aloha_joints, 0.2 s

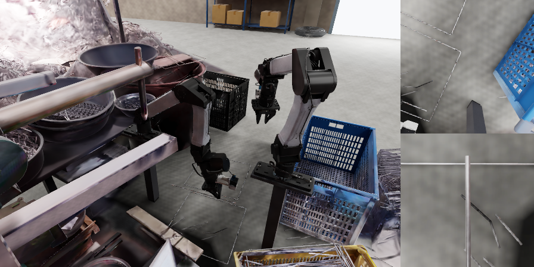R joints 89 146 54 23 -2 -7, 1 65 200, -3 35 -94, 99 10 0, 3. L joints -143 74 53 -58 1 7, -197 164 507, -16 -10 -98, -50 87 -1, 31. Camera 744 374 1013, -75 -40 -52, -47 88 0
[-2.493, 1.300, 0.922, -1.006, 0.017, 0.117, 0.33, 1.550, 2.545, 0.936, 0.396, -0.041, -0.123, 0.03]

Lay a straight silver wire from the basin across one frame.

[-2.493, 1.300, 0.922, -1.006, 0.017, 0.117, 0.33, 1.553, 2.619, 0.984, 0.422, -0.037, -0.113, 0.00]
